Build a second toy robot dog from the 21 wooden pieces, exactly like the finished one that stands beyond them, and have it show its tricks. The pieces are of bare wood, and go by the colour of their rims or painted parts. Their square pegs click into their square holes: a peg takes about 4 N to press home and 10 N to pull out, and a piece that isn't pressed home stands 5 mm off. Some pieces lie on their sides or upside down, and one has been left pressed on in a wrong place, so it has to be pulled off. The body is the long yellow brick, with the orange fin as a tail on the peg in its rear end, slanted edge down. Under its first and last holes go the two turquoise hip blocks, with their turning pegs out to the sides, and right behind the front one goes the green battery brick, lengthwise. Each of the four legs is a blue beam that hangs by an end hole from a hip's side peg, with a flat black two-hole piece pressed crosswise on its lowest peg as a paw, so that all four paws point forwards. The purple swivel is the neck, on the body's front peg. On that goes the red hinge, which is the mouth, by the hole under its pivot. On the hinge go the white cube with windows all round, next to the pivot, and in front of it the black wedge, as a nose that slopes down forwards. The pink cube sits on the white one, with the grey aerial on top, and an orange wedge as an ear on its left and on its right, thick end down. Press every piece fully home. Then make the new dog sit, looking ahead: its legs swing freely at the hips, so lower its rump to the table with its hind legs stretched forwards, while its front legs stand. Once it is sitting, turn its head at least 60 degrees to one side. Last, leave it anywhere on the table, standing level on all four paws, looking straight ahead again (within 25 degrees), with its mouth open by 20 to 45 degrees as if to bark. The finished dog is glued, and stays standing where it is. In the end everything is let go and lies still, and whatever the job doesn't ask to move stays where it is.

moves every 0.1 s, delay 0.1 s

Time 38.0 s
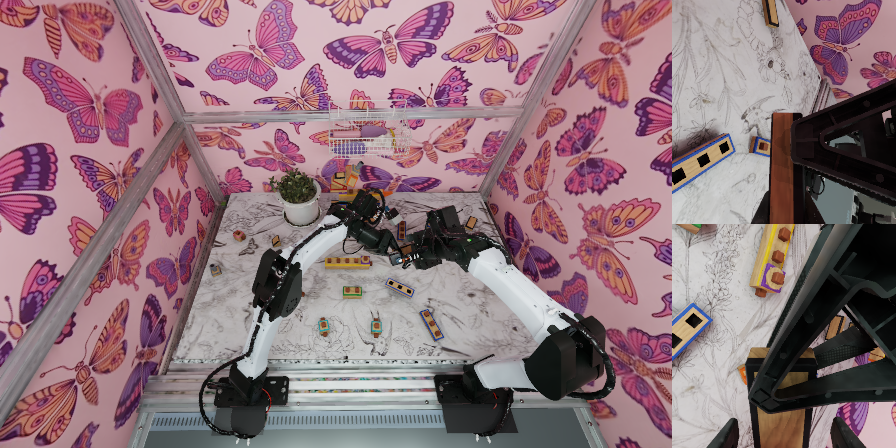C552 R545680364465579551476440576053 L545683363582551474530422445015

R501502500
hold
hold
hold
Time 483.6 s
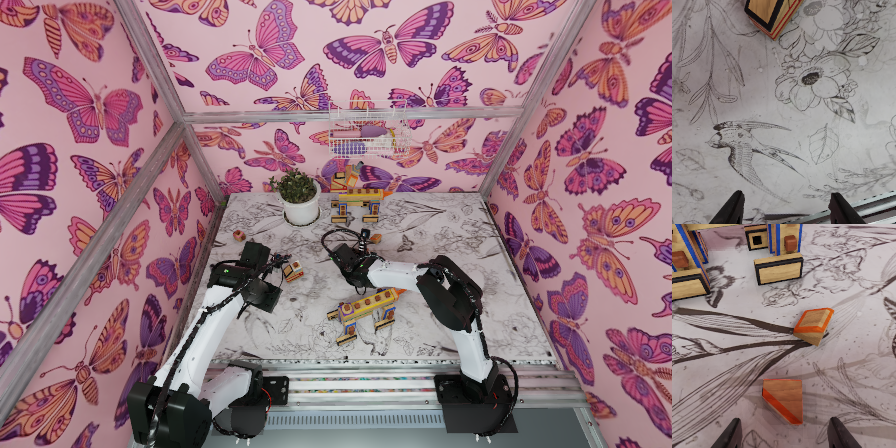C552 R519711386523557579596501472049 L446696335504597525589508455048

hold
R499504504501501501500
R498510509
R498519514501502502500
R501528516
R505529514
R507526513499501499500
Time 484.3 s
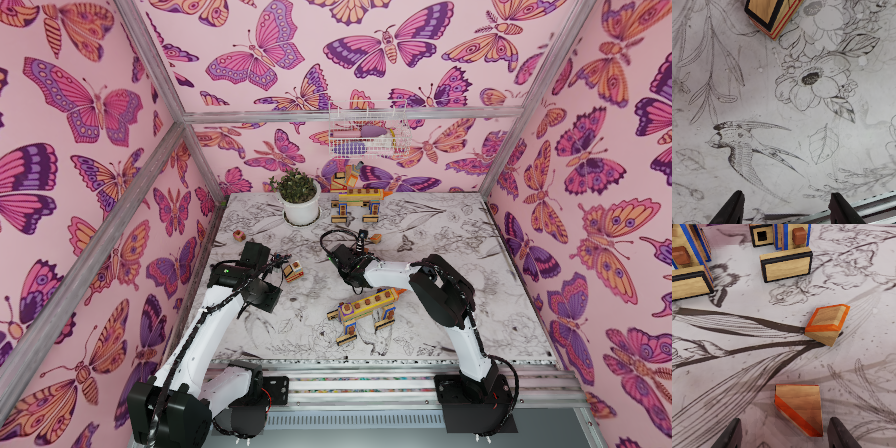C552 R518716389523556580596503471049 L446696335504597525589508455048

R505518509
R503514506
R502510504
R502508502
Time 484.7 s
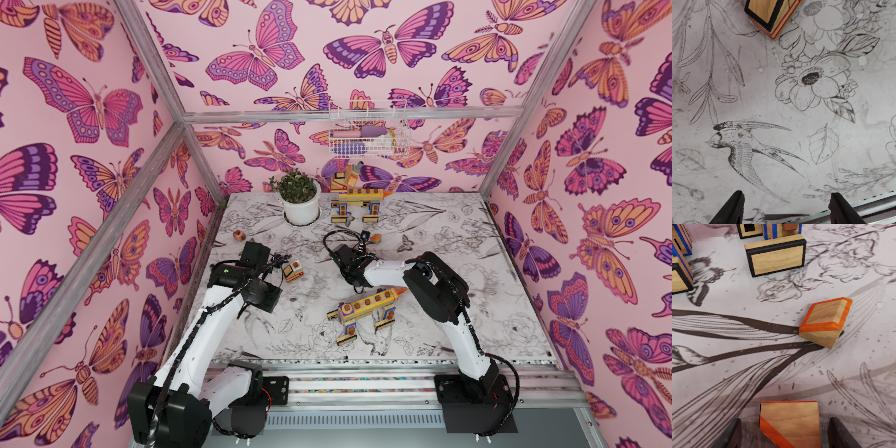C552 R520720391525555580595503468049 L446696335504597525589508455048

R502509501497499498500
R503509500497499498500
R503510500497499497500
R504510499497499497500
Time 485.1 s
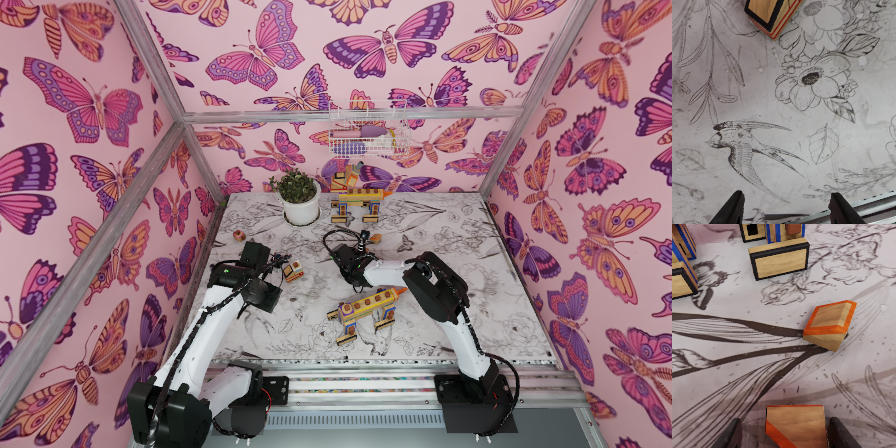C552 R519720392524555580595504469049 L446696335504597525589508455048

R503509499497499497500
R502506498497499498500
R501503499
hold
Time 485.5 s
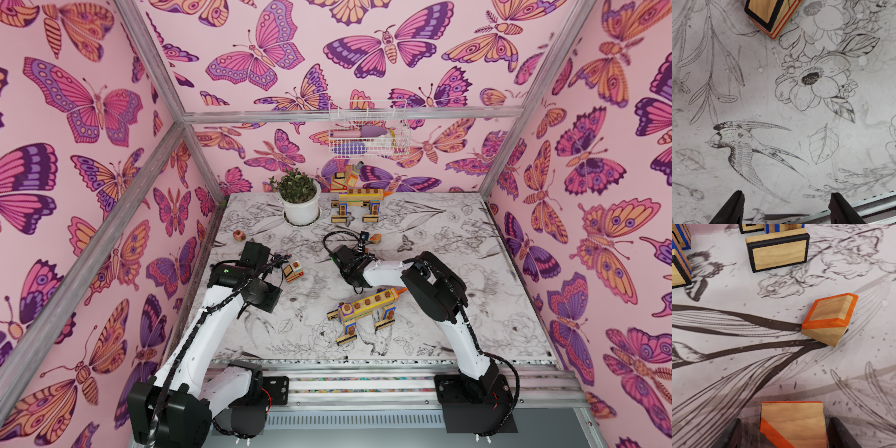C552 R520722392525556579595501469049 L446696335504597525589508455048

hold
hold
hold
hold
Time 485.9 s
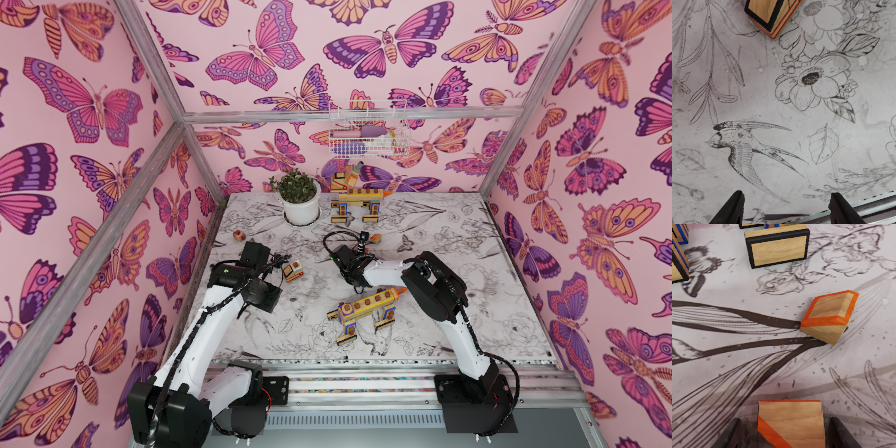C552 R520723392525557579595500470049 L446696335504597525589508455048

hold
hold
R500500500501500501460
R500500500501500501460
R500500500501500500469
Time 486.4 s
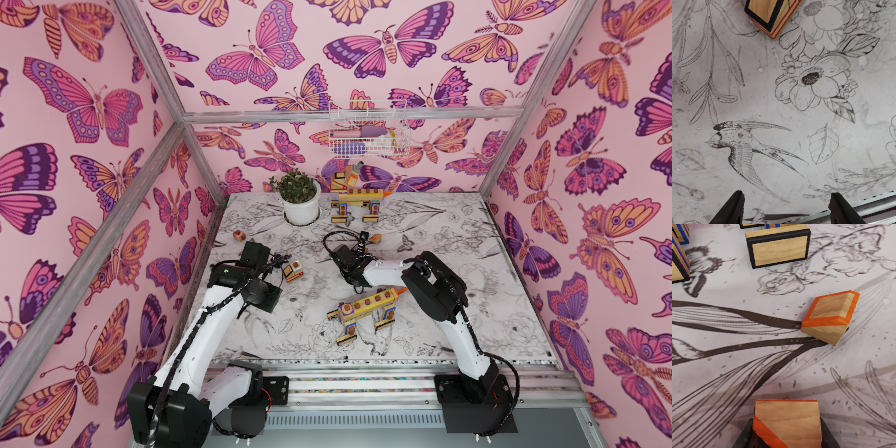C552 R520722392525557578595501470031 L446696335504597525589508455048

R500500500501500500470
R501500500501500500470
R501500500500500500470
L495500511501495498500
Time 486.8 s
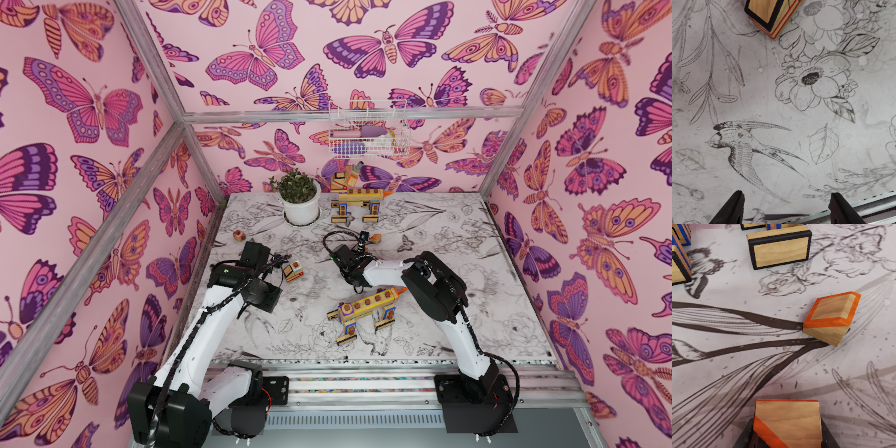C552 R519722392524557579595501470031 L446696335504597525589508455048

R502501499 L491501522502490497500
R501501499 L482502538503481496500
R501501499 L478501551505475495500
R501501499 L471499565506468494500
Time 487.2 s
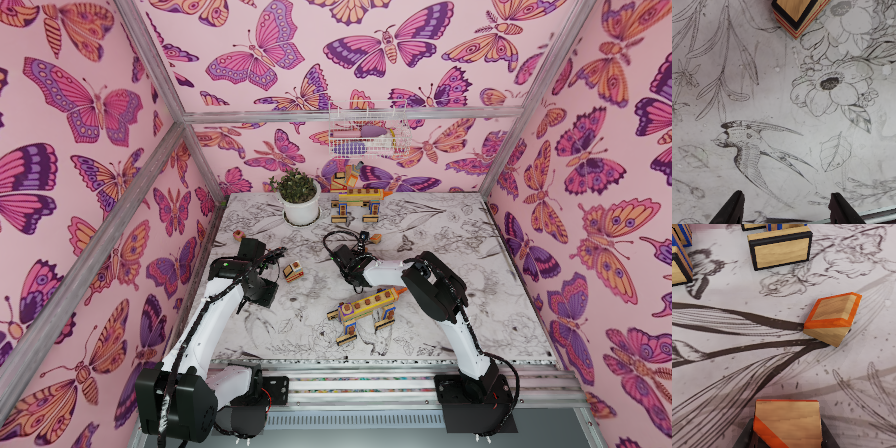C552 R519722392524556579595501470031 L441699340501598522594506466048

R501501499 L467500572506463493500
R501501499 L464502573506461493500
L463503570505461493500
L464503566504462494500
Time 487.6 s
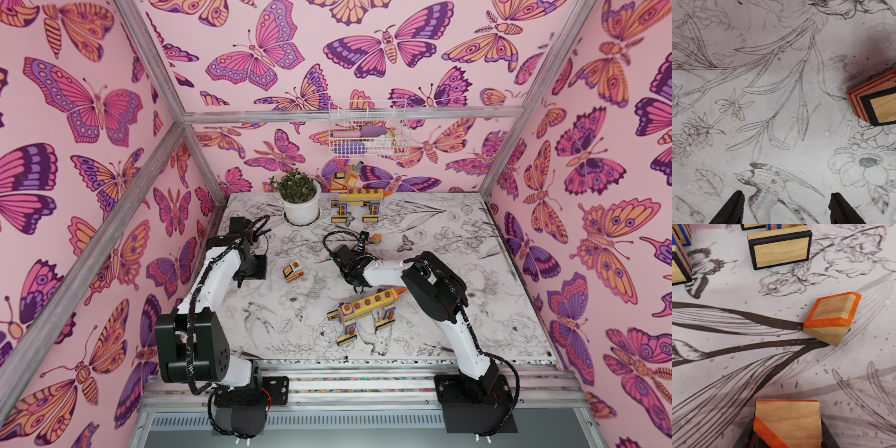C552 R519722392524557579595501470031 L430702360498598522600502502048

L464503564503462494500
L466504561503464495500
L466506557501464495500
L469506548500468496500
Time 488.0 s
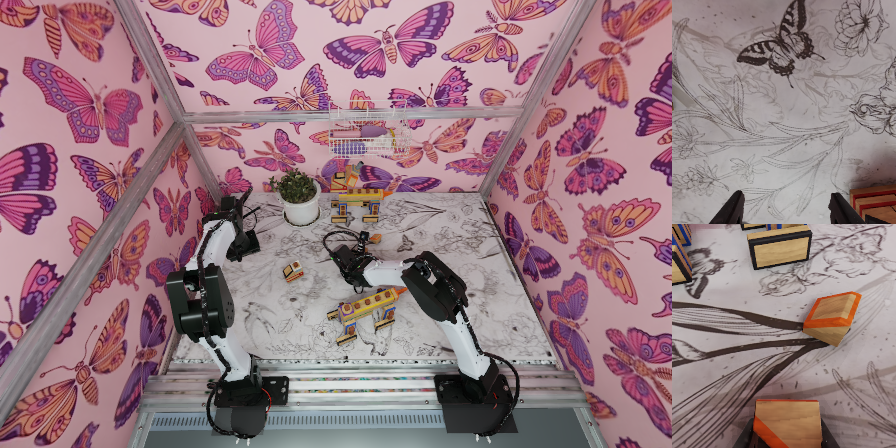C552 R519722392524557579595501470031 L418705380496597522593496537048

L471507542499470496500
L474506533498474497500
L476506531497476497500
L479506524497479497500
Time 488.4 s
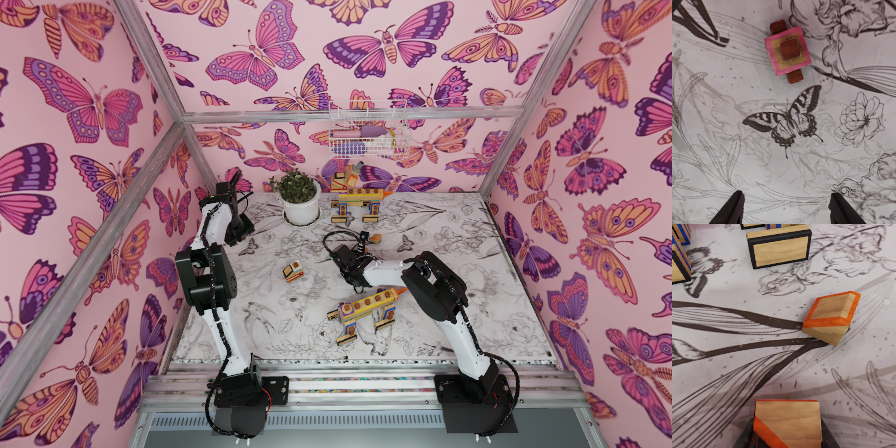C552 R519722392524557579595501470031 L410706395494597522580492559048

L482507518496482498500
L484508512495484498500
L485508512495485498500
L486508512496487499500
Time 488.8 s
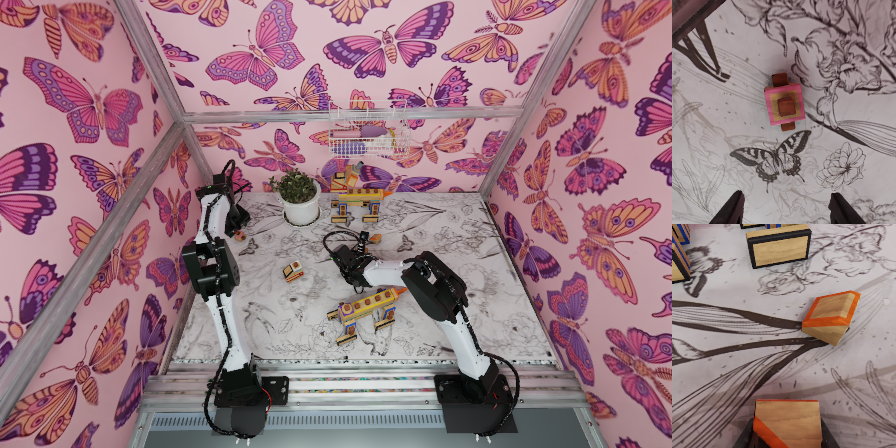C552 R520722392524557579595501470031 L403707405493597521567489573048

L486508512497488499500
L489510507498492500500
L491511505498494500500
L494512497497496501500
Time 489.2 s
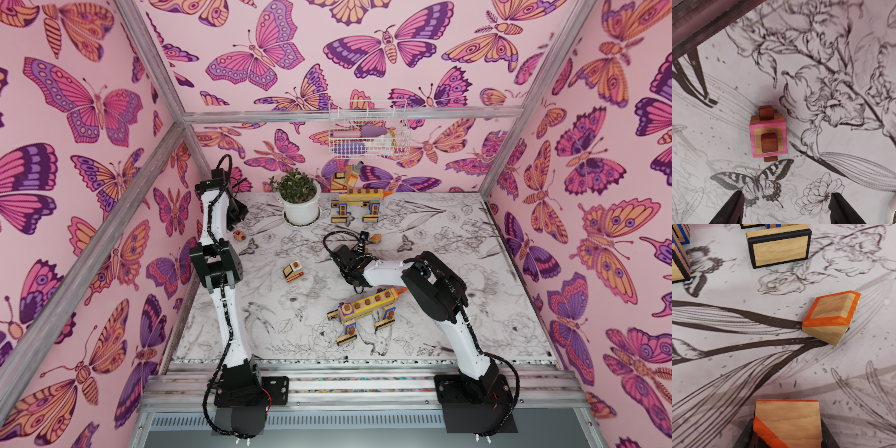C552 R519722392524557579595501470031 L400708411492597522560487579048

L495511498497498501500
L496510496497498501500
L496504499
L496504499
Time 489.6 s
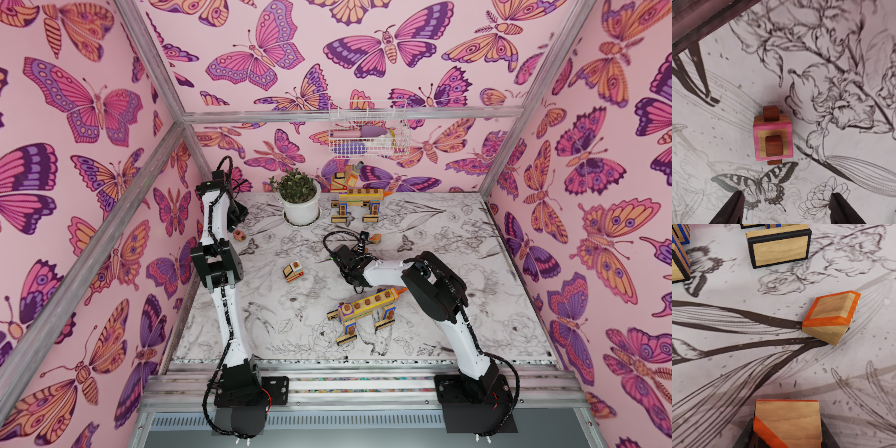C552 R519723392524557579595501470031 L400710411492598520559488580048

L496504499
L496504499
L496504499
L497504499
L498503499
hold
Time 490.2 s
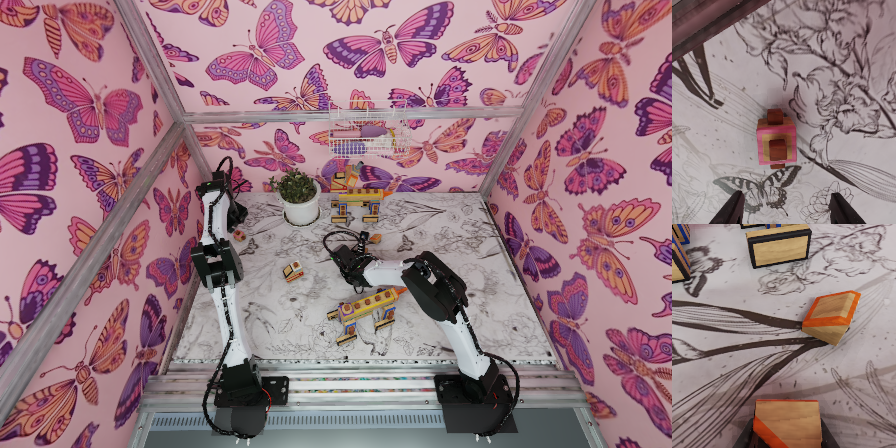C552 R519723392524557579595501470031 L399711411491598519558490581048

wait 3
L497506505502500500500
L494512510503500501500
L493522511503500501500
L493530510
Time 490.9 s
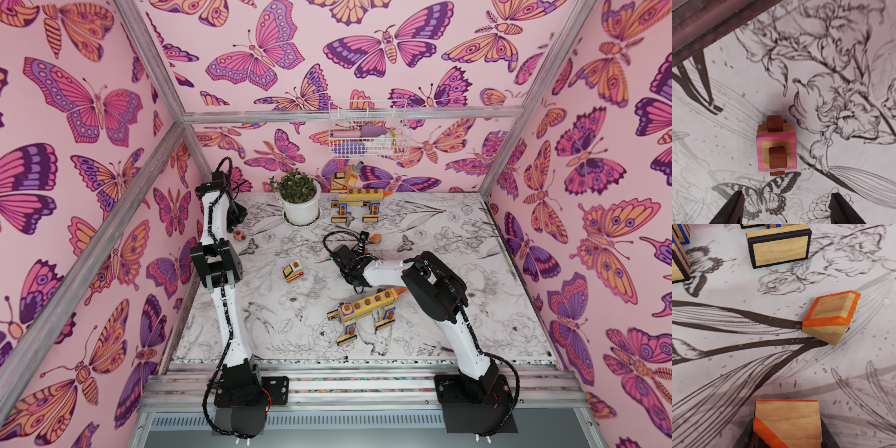C552 R519723392524557579595501470031 L397712412490597520558489581048

L496532505500500500500
L497527505
L499518503500501500500
L500512502
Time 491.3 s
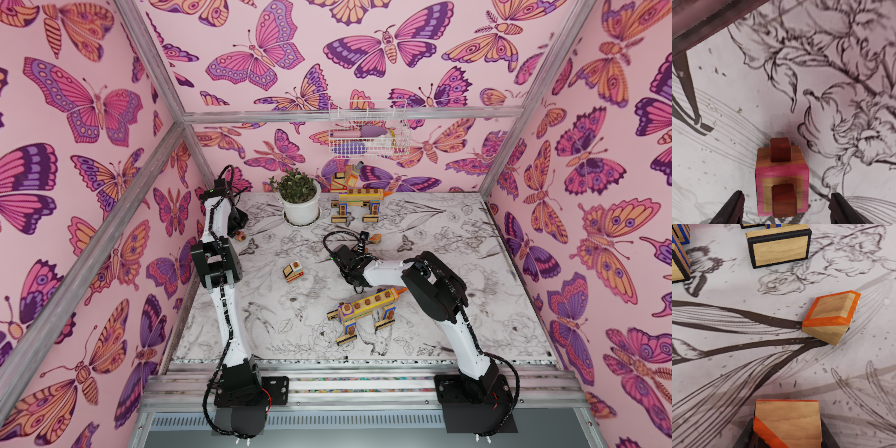C552 R519723392524557579595501470031 L396721412490598518557490582048

L500506502
L500504502
L500502501
hold
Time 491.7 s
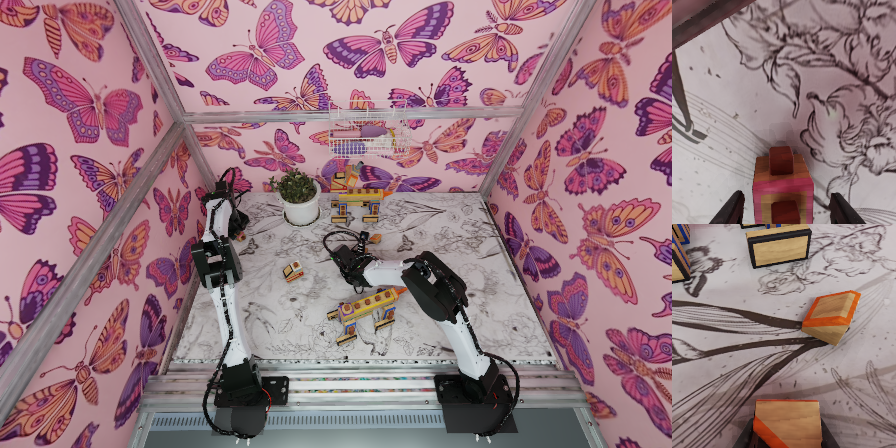C552 R519723392524557579595501470031 L396724412490598518557490582048

hold
L501500501500501500460
L501501500500501500460
L501501499500501500469
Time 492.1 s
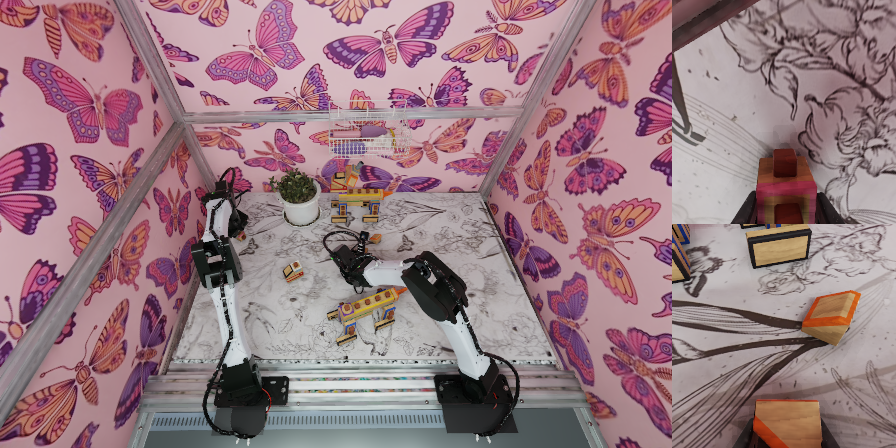C552 R519723392524557579595501470031 L396724413490598519557490582031

L501501499500501499469
L501501499500501499469
R502492498499500499490 L503496495498501499490
R504485497498500498490 L505491491496501498490
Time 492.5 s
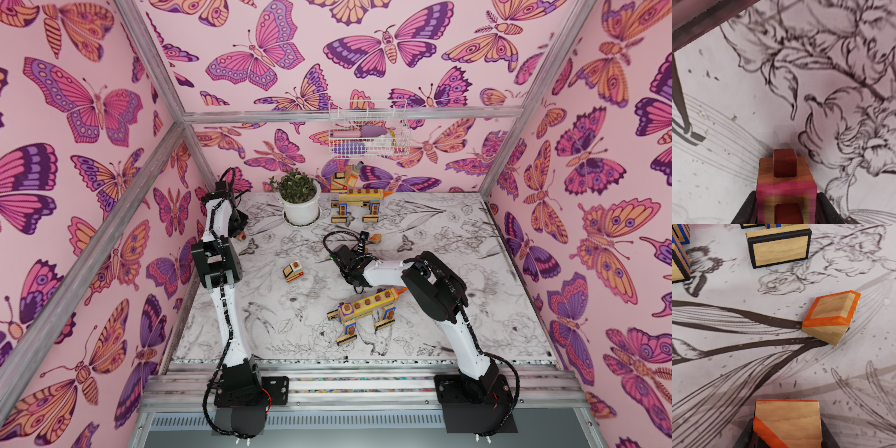C552 R520723392524557579595500470031 L396724413490598519557490582031

R514473499499503498490 L510476491497504495490
R524460502499505499490 L516462493500507492490
R541449510501510501490 L530444494506514487490
R554445516503513502490 L543435489510520482490
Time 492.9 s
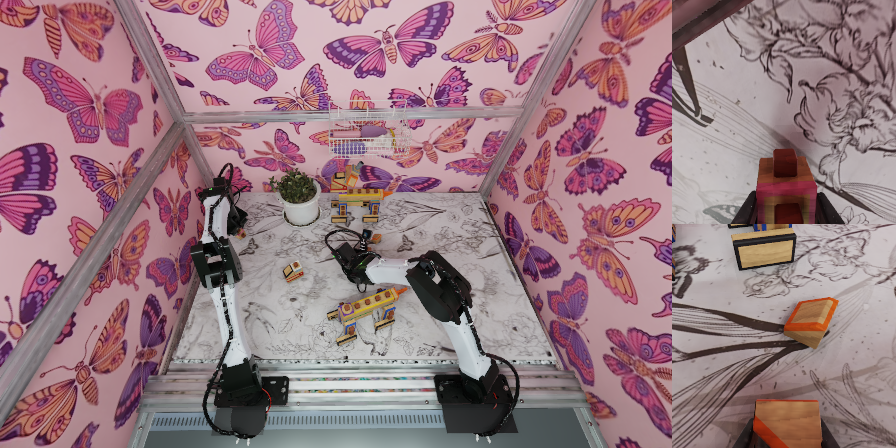C552 R524719391528558576595496468031 L398718412494598519560488579031

R564452518503516502490 L556425485512523480490
R568461517502516501490 L563412488517523481490
R569472515501516501490 L570413492519524482490
R569477515502516501490 L577423491518524482490
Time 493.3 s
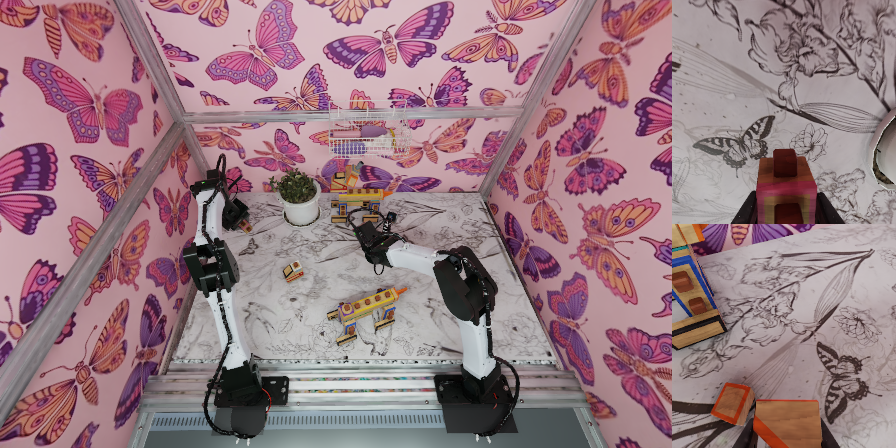C552 R545705398540557572588499452031 L410701408514595527569471566031

R569484516502516501490 L584433489516525482490
R569488517503516501490 L584438486515525482490
R568495517503516501490 L582437484515524482490
R566501519503516501490 L580434482516524482490
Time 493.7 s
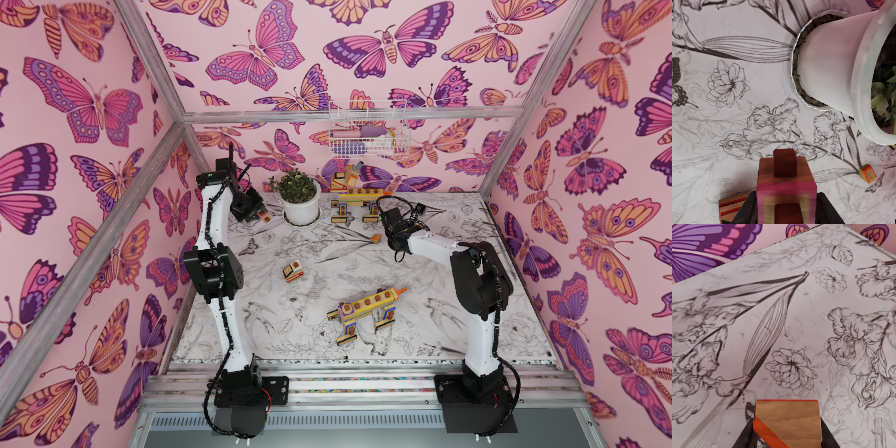C552 R569703404553557563577499436031 L433685406535588533576453544031

R556508518503514501490 L581436479516524482490
R547514519503512501490 L583438475516525482490
R533515517503508501490 L585446473515527482490
R523511516503506501490 L586451474515529482490
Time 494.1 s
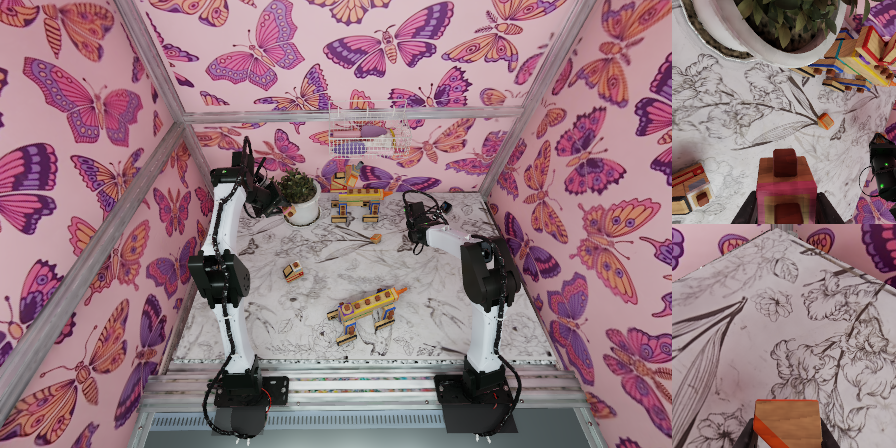C552 R589706407563557553565499424031 L454673402552579533576440524031

R513504514503503501490 L587461473514531482490
R508501512503502501490 L586469471513532482490
R499492506503500502490 L584476466512532482490
R492485502502499502490 L582479463512533482490
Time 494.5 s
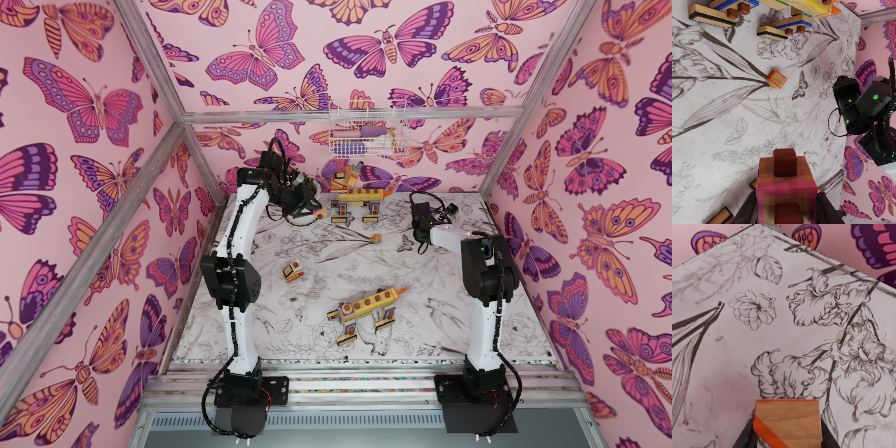C552 R596711408565558549561498421031 L484667394572567519569428494031

R484471496502498503490 L572499467509531485490
R480456490502498504490 L562516473508529487490
R470434487506497505490 L545536482503524490490
R465419485508497506490 L534548488499519493490
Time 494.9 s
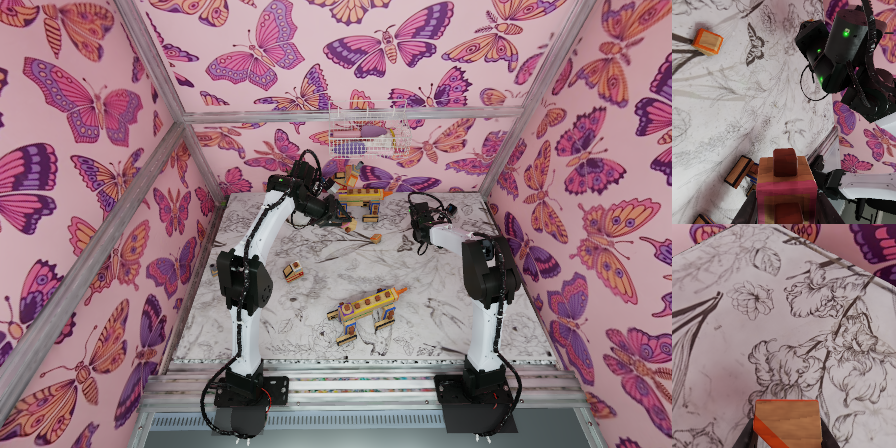C552 R593708405564560548562496422031 L506671384581559499556422472031

R461415483509496507490 L523541493498514495490
R460420479508496507490 L518527493499510495490
R459429474507496508490 L514509495500508494490
R458434472507496508490 L514501493500506494490
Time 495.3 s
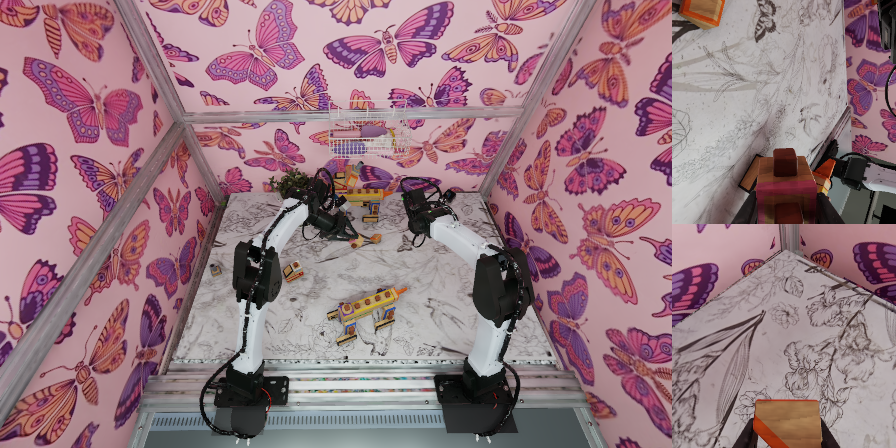C552 R582687402558559556566506425031 L510687382579560487554421470031

R454438470508495509490 L513495494500505494490
R451440469510495510490 L511492495500504494490
R447445468512495511490 L510491496500503494490
R444448468514495512490 L509491496500503494490
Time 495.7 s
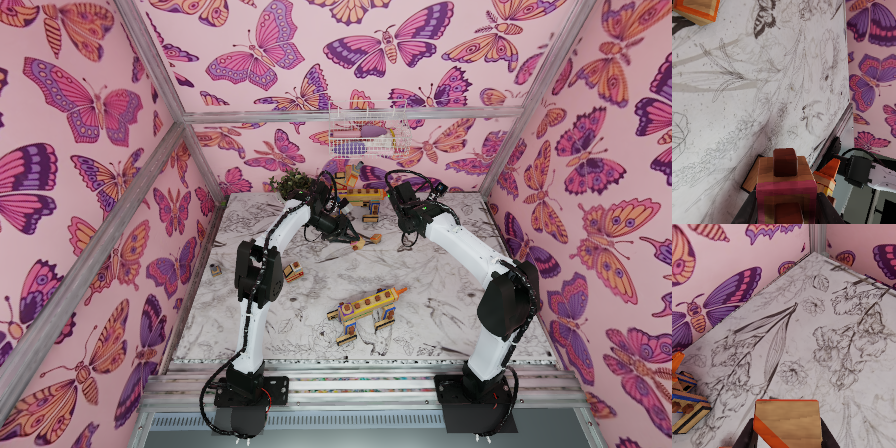C552 R564668393546560566571519433031 L512690381579559485553421468031

R441460467515495514490 L509492496500503494490
R440468468517496515490 L509492495499503494490
R441482468517496515490 L508493495499503495490
R441494470517496515490 L506495497499502497490
